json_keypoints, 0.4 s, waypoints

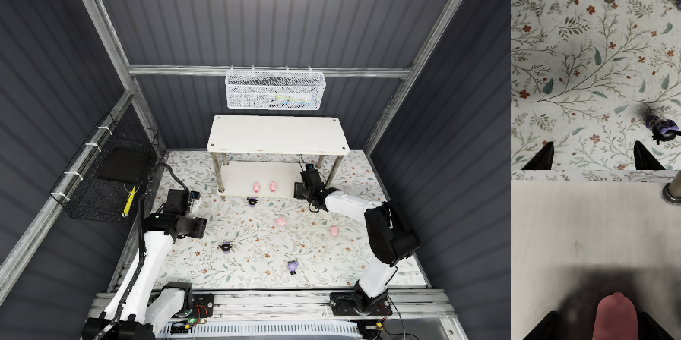R 441 -165 77, 70 -1 -71, -2 -100 0, 68. L 231 278 142, 41 -9 -91, -20 -98 0, 66. Camera -118 70 885, 64 -1 -77, -1 -100 1
{"right": {"points": [357.1, -164.0, 162.9, 442.0, -121.5, 77.5, 440.5, -209.1, 77.3]}, "left": {"points": [181.8, 288.9, 251.3, 222.0, 236.2, 142.3, 239.6, 320.7, 142.1]}}

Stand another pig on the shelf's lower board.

{"right": {"points": [283.6, -177.0, 206.9, 358.1, -134.1, 112.3, 360.9, -222.2, 115.7]}, "left": {"points": [181.9, 288.9, 251.1, 222.1, 236.3, 142.1, 239.7, 320.6, 142.0]}}
